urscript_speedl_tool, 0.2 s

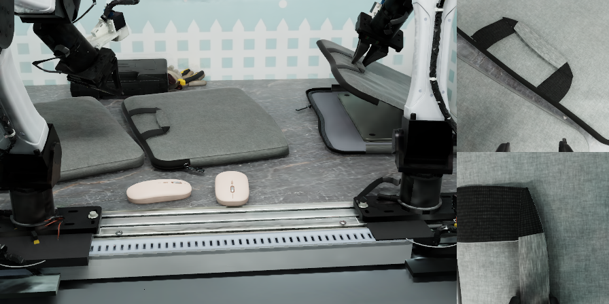R 286 363 1319, -36 84 40, 91 41 -4, 15. L -224 361 1117, 37 76 53, 82 0 -57, 33. Camera 502, 0 40 91, 100 0 0

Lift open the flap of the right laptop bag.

speedl(in_tool([0.019, -0.003, -0.041, 0.16, 0.00, 0.10]), a=5) # right
rq_move(255) # right
speedl(in_tool([0.000, 0.000, 0.000, 0.00, 0.00, 0.00]), a=5) # left
rq_move(161) # left
